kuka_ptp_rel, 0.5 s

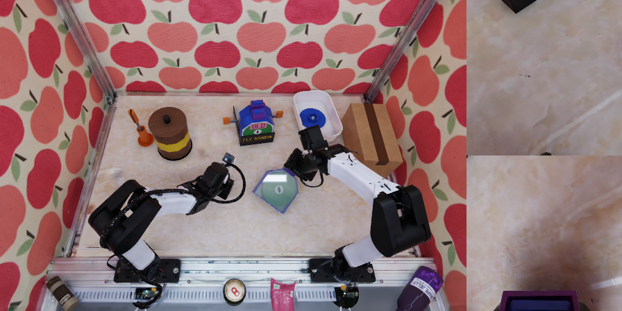R joints 19 88 58 -36 -7 53, 324 -168 97, 33 25 -91, -47 -80 -38, 46. L joints -42 93 35 14 -11 -7, 309 64 53, 65 -35 -68, -51 -86 -4, 0. Camera -141 50 963, 51 -1 -86, 0 -100 1

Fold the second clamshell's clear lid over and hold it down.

R: PTP_REL {A1 0.61, A2 -4.00, A3 -11.39, A4 32.41, A5 6.51, A6 -20.98}
R: GRIP(0.0)
L: PTP_REL {A1 6.83, A2 15.36, A3 15.48, A4 0.20, A5 -6.46, A6 -4.16}
